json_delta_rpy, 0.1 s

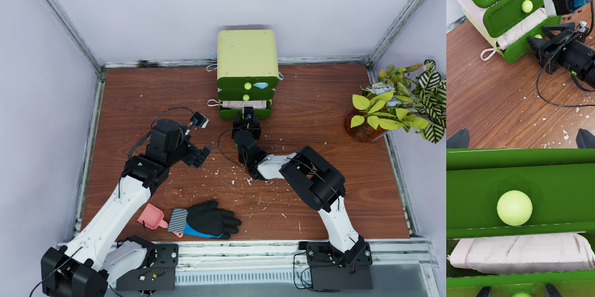R 474 -26 59, 97 -3 -23, -4 -100 -5, 41. L 328 133 192, 61 -42 -67, -64 -76 -11, 86. Camera 15 45 927, 35 1 -93, -1 -100 -2

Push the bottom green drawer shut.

{"right": {"position": {"x": 8.7, "y": -0.4, "z": -0.5}, "rotation": {"roll": 0.0, "pitch": 0.1, "yaw": 0.1}, "grip": 0.48}, "left": {"position": {"x": -7.2, "y": 11.5, "z": 5.8}, "rotation": {"roll": -2.4, "pitch": -1.7, "yaw": 4.6}, "grip": 0.99}}
